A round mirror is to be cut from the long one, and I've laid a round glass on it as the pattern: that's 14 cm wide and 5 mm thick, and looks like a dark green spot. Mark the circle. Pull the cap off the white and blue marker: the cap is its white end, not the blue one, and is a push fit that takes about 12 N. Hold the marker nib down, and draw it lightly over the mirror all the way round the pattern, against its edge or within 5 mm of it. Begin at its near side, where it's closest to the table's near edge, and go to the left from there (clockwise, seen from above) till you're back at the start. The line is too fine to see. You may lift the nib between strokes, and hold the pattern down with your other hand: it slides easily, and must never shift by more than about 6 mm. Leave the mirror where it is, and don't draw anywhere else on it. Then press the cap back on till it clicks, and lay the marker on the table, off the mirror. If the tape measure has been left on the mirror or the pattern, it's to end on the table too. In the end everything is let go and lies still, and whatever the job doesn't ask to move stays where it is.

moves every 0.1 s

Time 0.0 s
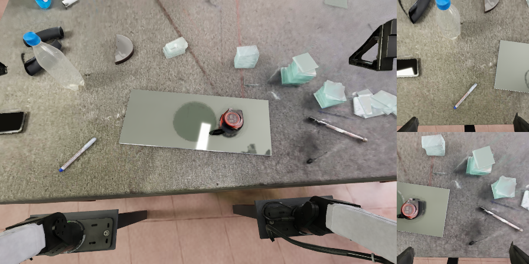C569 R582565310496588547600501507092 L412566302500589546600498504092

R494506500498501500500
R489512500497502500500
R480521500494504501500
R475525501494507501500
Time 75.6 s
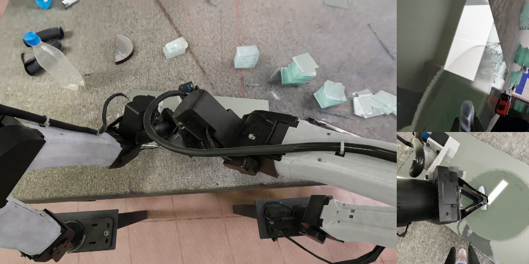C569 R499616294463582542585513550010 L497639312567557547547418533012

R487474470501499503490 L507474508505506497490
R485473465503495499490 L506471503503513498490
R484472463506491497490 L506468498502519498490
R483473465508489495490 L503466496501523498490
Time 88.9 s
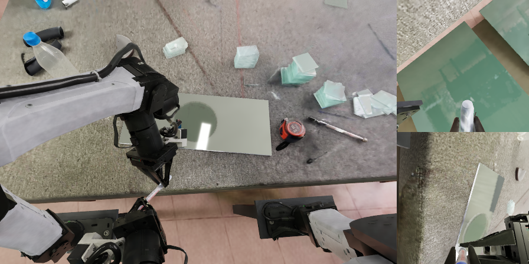C569 R475609252475572565479430569010 L485617261524568431581447476012

R492498493 L504509509
R493498493499500503490 L504509508
R493498493499500503490 L504509508
R493499493499500503490 L503509508
R493499493499500503490 L503509508
R493499493 L504509508
R493499493 L504509508
R493498493499500503490 L503509508
R493498493 L504509508
R493499493499500503490 L504509508
R493499493 L504509508
R493499493 L504509508
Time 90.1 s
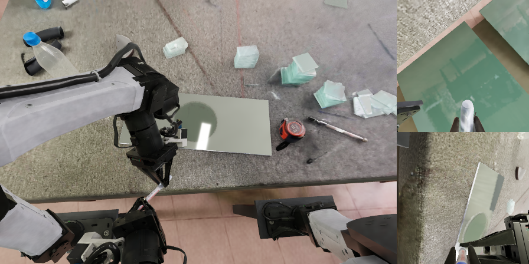C569 R475609252476572566479430569010 L485617261524568431581446476012

R493499493 L504509508
R493499493 L503508507
R493498494 L503508507
R494498494 L503507507
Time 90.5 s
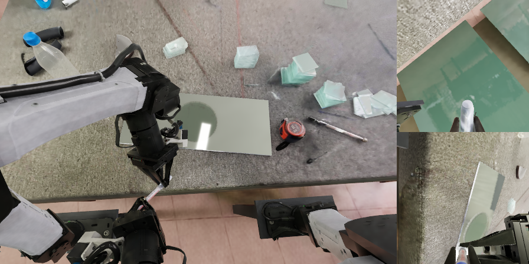C569 R475610252476572566481430569010 L485618261523568430581447475011

R494497494 L503506507
R494496494 L503505506
R494496494 L503505506
R495497495 L503504506
R496498496 L503504505
R498500499500499500490 L502503503
R500502501 L501503501500500501490
R501503502500499499514 L500502501
R502504503501499499510 L500502501
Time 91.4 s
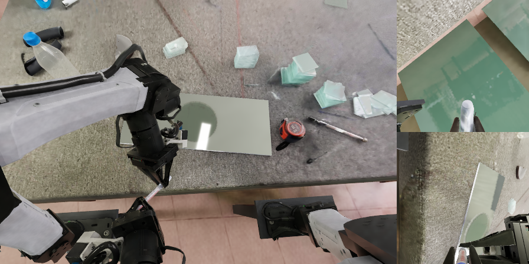C569 R474610252475571565482430569017 L484618261522568431581448474012

R503504503501499498525 L501502501
R508505504501499496517
R508505504501499496509
R508505504501500496500
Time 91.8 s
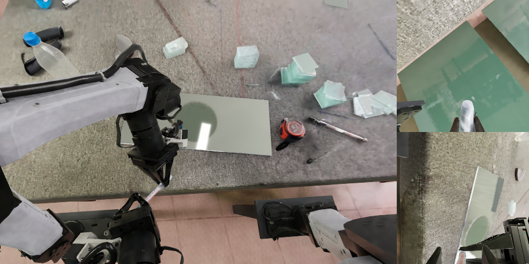C569 R473609252474571565483430569037 L485618261522569431582448475012

R509505504501500495500
R509505504501500495500
R509503502501499495510
R510501500501499495510
R513493492501499496507 L499501500
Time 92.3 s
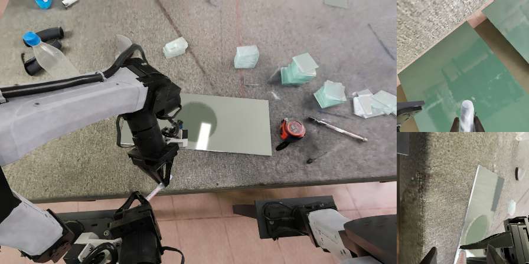C569 R474610251475571565481430569047 L485618262522569431582448475012

R514484485501500497500 L498502500
R513478482 L487504506504501501490
R512477484 L476506511508502502490
R514484492 L463508515512503504490
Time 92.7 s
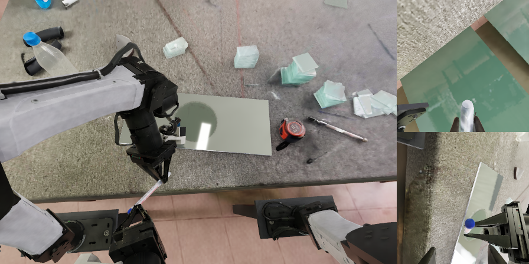C569 R477605245476572566478430568049 L482620264523571433582449474012

R514489498 L455508516515505505490
R514490501 L452506518517507504490
R514491503 L463503512514506504490
R515492503 L461505512514507504490
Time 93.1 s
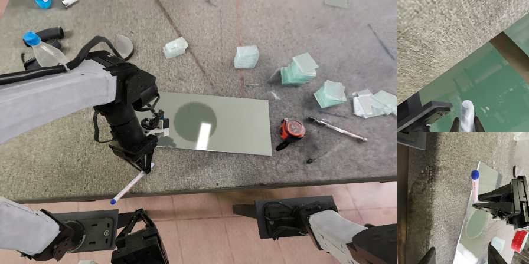C569 R478602243475571565481430569049 L471622270519580443583456466012

R517494503 L458506513515507505490
R519495503 L452506516516506506490
R518497503 L461504511513506505490
R520499504501500497500 L461504511513507505490
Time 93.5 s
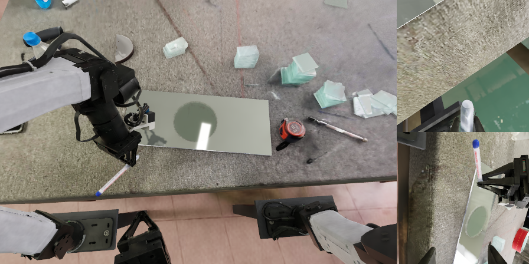C569 R480600242473571565482430569049 L461625275516587454583463458012

R521500504501501496500 L458505513514507506490
R522499504501501496500 L452506515516507506490
R519500504501501497500 L461504510512506506490
R519500504 L461504509512507506490
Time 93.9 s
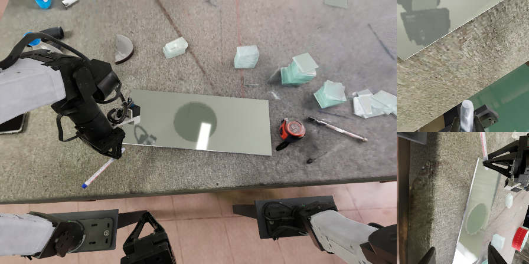C569 R482600242474571565482430569049 L450627281512593465583471452012

R520500504501500497500 L458505512513507507490
R522499504501500497500 L452505514515507507490
R520499504501501497500 L462503509511506507490
R520499504501501497500 L462503507511507507490
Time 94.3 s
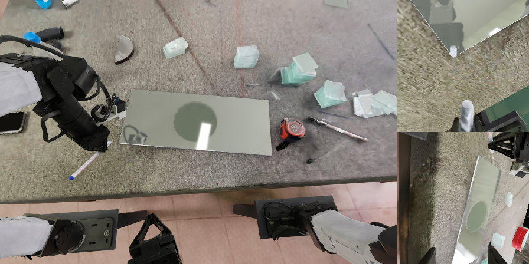C569 R485599241473571565482430569049 L439629286508597478582481446012

R520500504501501497500 L460505510512507507490
R521500504501501497500 L453506512514507507490
R519501505501501497500 L465503505509506507490
R518501505502501497500 L470507501507506507490
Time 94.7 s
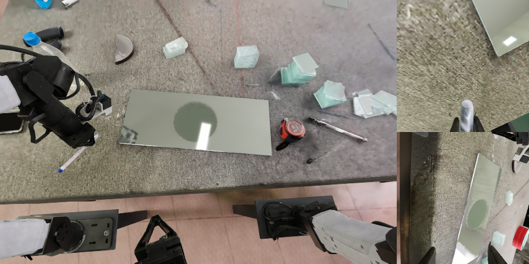C569 R487598241473571565482430570049 L429631292504599491581491442012

R518502505502501496500 L474511502507506506490
R517502505502500496500 L473513501507504505490
R515501506501501497500 L480513497504504505490
R514501506501501497500 L487513494501503504490
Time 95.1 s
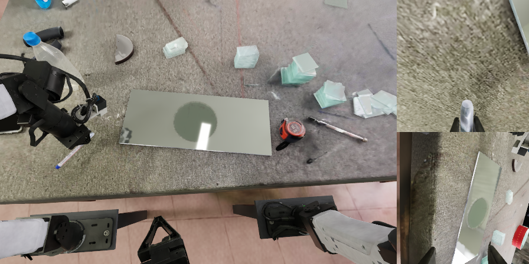C569 R488598240474571565482430569049 L423636294502600499579498439012

R514501506501501497500 L492512493500502504490
R514502506501500496500 L492512492499501503490
R513502506502500496500 L493510491498501503490
R513502506502500496500 L493511490497501503490
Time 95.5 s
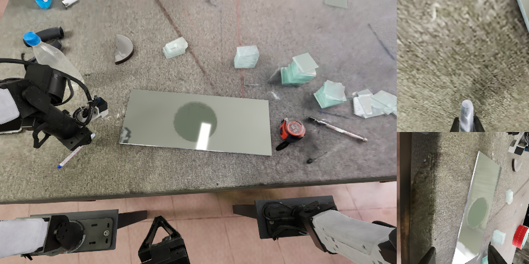C569 R488598240474571565482430570049 L423638295502600501578499438012

R513502506502500496500 L493511491497500503490
R513502506502500496500 L493513490497500503490
R513502506501500496500 L494510491497500503490
R510502505 L494509490497500503490
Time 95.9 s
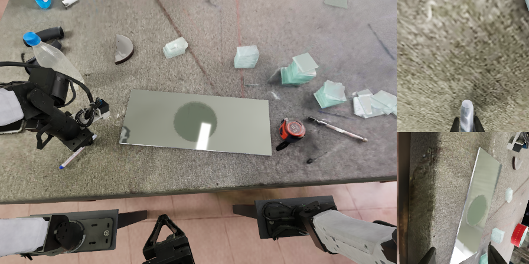C569 R490598241475571565481430569049 L423641295502600500578499438012

R506501503 L494508491498500503490
R505502503 L494507491498500503490
R504502503 L494506490497500503490
R504502503 L494505491497500503490
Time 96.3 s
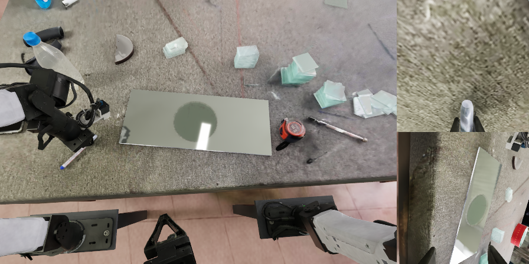C569 R490598241475571565481430569049 L423642295502600500578499438012

R505502503 L494505491498500503490
R504502503 L494504492498500503490
R504502503 L494504491498500503490
R504502503 L494504492498500503490
R504502503 L494504492498500503490
R505502503 L493504492498500503490
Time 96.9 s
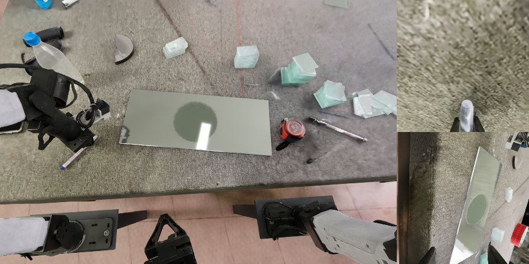C569 R491598241475571566481430569049 L423642295502600500578499438012

R504501502 L494504492498500503490
R502500501 L494504491498500503490
R502500501 L494504491498500503490
R502500501 L493504491498500503490
L493503492498500503490
L494503492498500503490
L494503492498500503490
L494503492498500503490
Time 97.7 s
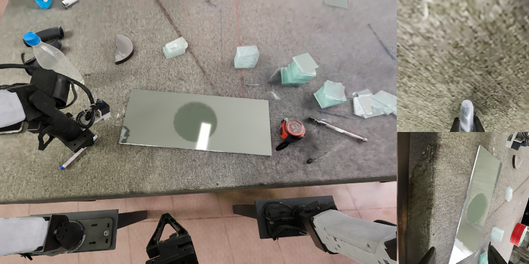C569 R491598242476571566480430569049 L422642294502600500578499438012

L494503492498500503490
L494503492498500503490
L494503493498500503490
L496501496
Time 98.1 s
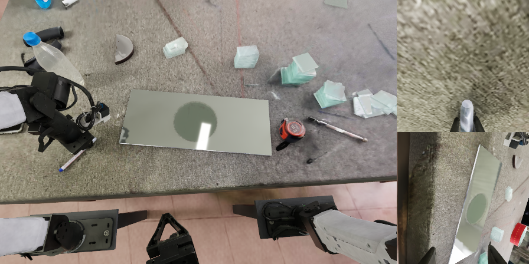C569 R491598242476571566480430569049 L422643293500600498578499438012

L497500498
L498500499
hold
hold
L499499499500500500514
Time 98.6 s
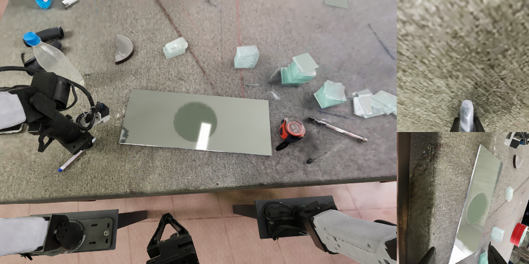C569 R492598241476572565480430569049 L421643293499600498578500437012

hold
L500498499500500500512
L500497499
L500494499500499500508
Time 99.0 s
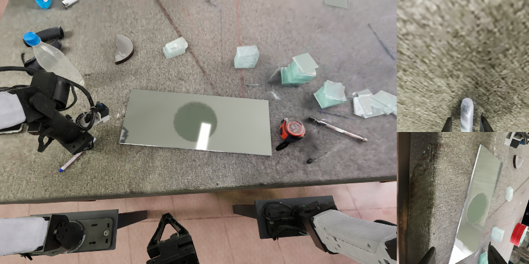C569 R492598241476572565480430569049 L421643293499600498578499437027

L500491500500500500508
L500480502501500500508
L500468506503500500500
L500447513506500500517
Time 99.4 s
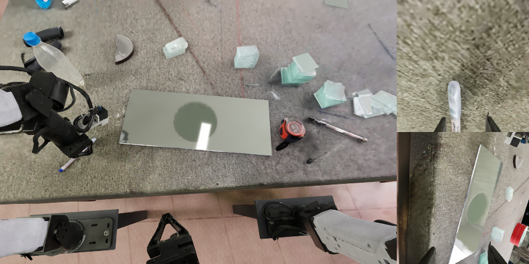C569 R492598241476572565480430569049 L421638289500600491578495438040

L500433516508500501515
L500438517509500501515
L500448516508500501509
L500468511506500500500
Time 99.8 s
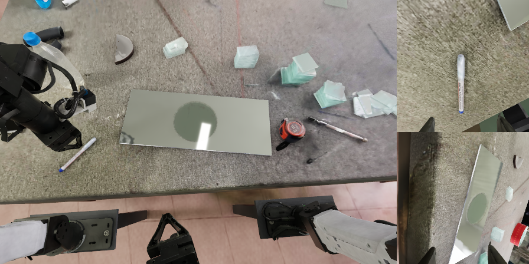C569 R492598241476572565480430569049 L421622291499600494578497438059

L501481510506500500500
L501488507505500500500
L501488506504500500500
L501488506504500500500
L501488507505500500500
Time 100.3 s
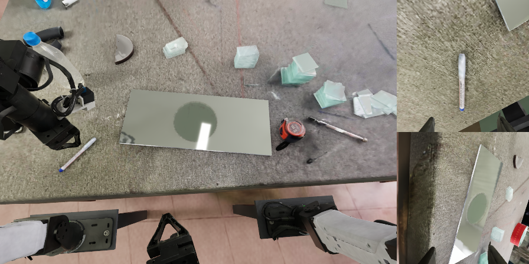C569 R492598241476572565480430569049 L421621291499600494578497438059

L501488508505500500500
L500488508505500500500
L500488507505500500500
L500488507505500500500
L500489507505500501500
L500488507505500501500
L500488507505500500500
L501489507505500500500
L501489507505500500500
L501489507505500500500
L501489507505500500500
L501488507505500500500
L500490507504500500500
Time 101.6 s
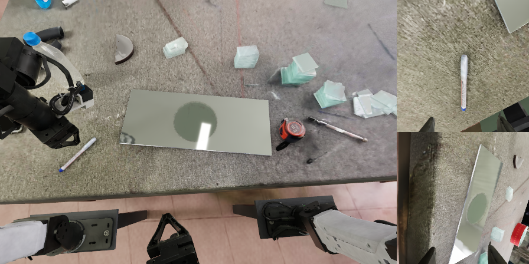C569 R492598241476572565480430569049 L421619292499600497578499438059

L500493504
L501496502
L501497502
L500497502
L500497502
L500497501
L500497502
L500497502
L501497502
L500497502
L500497502
L500497502
L501497502
L501497502
L500497501
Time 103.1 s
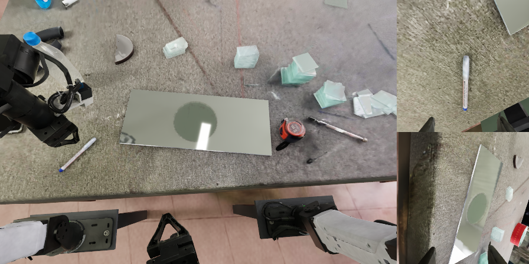C569 R492598241476572565480430569049 L421618293499600498578499437059

L500498501
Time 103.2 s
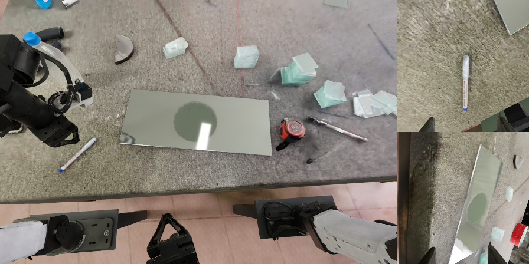C569 R492598241476572565480430569049 L421618293499600498578499437059

done
